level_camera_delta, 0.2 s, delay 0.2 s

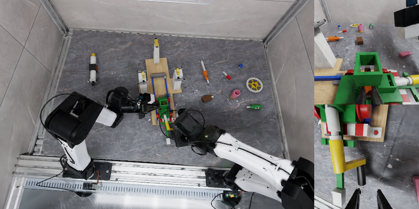R 106 782 133, -29 94 17, 95 26 19, 26. L 16 764 271, 97 22 10, 10 0 -99, 8. Camera 829, 1 94 34, 100 -1 0

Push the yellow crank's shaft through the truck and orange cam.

R489495508503498506501 L500500500500500500492
